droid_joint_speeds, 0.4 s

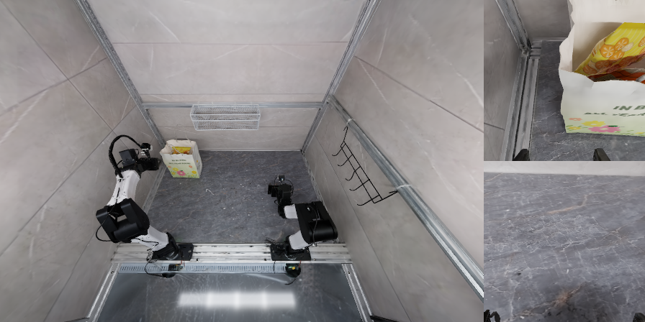R joints 7 87 17 44 9 2, 369 -289 80, 90 -5 -43, -4 -100 4, 92. L joints 27 92 78 -29 19 18, 432 460 245, 78 2 -62, 0 -100 -2, 42. Camera -118 -56 906, 64 0 -77, 0 -100 0

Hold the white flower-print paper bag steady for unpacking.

[0.00, 0.00, 0.00, 0.00, 0.00, 0.00, 0.00, -0.14, 0.60, 1.04, -0.52, -0.12, -0.08, 0.54]
